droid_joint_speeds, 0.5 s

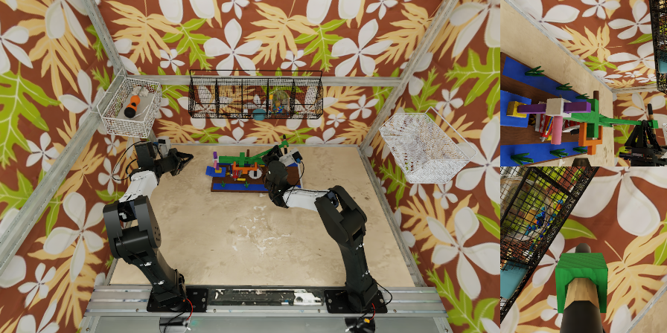R joints 37 124 79 52 47 52, 530 -53 211, 98 -18 6, -5 -56 -83, 12. L joints 17 102 74 -8 55 -42, 480 307 209, 68 -64 -34, 3 -44 90, 0. Camera -109 64 874, 63 0 -78, 0 -100 1

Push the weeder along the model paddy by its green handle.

[-0.11, -0.12, -0.20, 0.06, -0.11, 0.02, 1.00, 0.00, 0.00, 0.00, 0.00, 0.00, 0.00, 1.00]
